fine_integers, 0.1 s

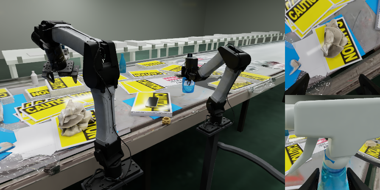R 335 -464 231, 67 -74 -7, -74 -67 4, 52. L 337 347 299, 47 -23 -85, -51 -86 -5, 90. Camera -490 542 534, 75 -56 -36, -60 -80 0
33535,-46365,23056,17954,-7546,16490,5198,33748,34713,29890,28220,-7945,8125,9034

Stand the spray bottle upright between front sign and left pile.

34176,-43286,29533,17802,-6900,17895,1070,33855,34693,29504,28234,-7799,8008,9128
